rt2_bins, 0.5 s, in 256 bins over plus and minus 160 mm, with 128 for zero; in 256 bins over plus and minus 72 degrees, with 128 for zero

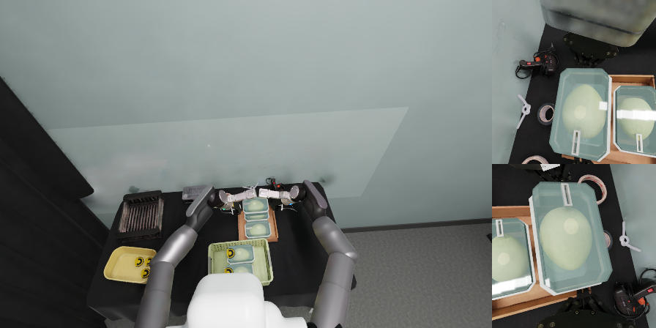R 641 -166 135, 34 49 -80, 94 -18 29, 0. L 638 -17 133, 34 -49 -80, -94 -19 -28, 0. Camera -86 -53 1283, 67 0 -75, -4 -100 -3

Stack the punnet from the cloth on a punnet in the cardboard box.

0 129 125 128 128 128 128 255 130 125 127 128 128 129 255
